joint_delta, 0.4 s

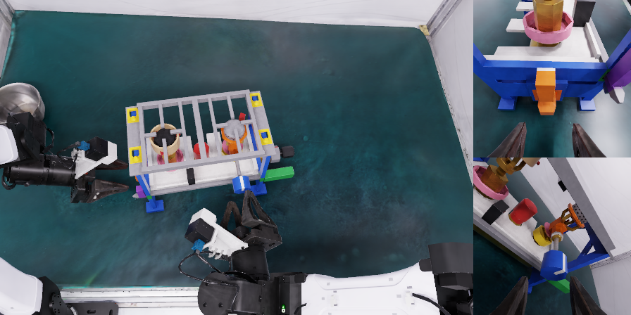R joints 85 95 34 21 76 -13, 190 -19 128, 98 10 -15, 18 -64 75, 45. L joints 13 103 48 -42 58 98, 273 221 52, 13 -85 -51, -99 -16 2, 44. Camera -14 21 724, 44 -5 -90, -2 -100 5

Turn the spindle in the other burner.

R499533505569539509499 L500500500500500500501
